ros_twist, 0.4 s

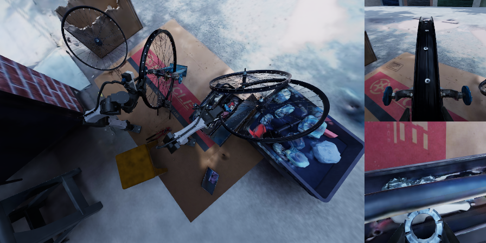R 227 -375 168, 38 18 -91, 77 -60 21, 38. L 269 -9 487, 99 -7 -15, -8 -100 -2, 31. Camera 2 -359 1003, 16 15 -98, 23 -97 -11

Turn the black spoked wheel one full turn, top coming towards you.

right_twist: {linear: {x: 0.009, y: 0.014, z: -0.044}, angular: {x: 0.00, y: 0.00, z: 0.00}}
right_gripper: {position: 0.027}
left_twist: {linear: {x: -0.093, y: 0.014, z: -0.109}, angular: {x: 0.00, y: 0.00, z: 0.02}}
left_gripper: {position: 0.021}
